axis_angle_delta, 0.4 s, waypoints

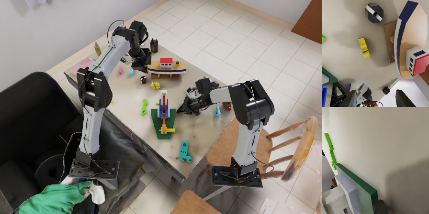R 314 -63 11, 0 75 -67, -4 -67 -74, 0. L 462 103 172, 21 -31 -93, 94 -19 28, 48. Camera -189 0 857, 53 3 -85, 5 -100 -1

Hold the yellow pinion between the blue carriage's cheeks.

right rotation: -0.92 0.29 0.27 0.7
left position: 0.2 0.4 -4.5; rotation: -0.56 0.77 0.30 17.5; gripper: 4.8
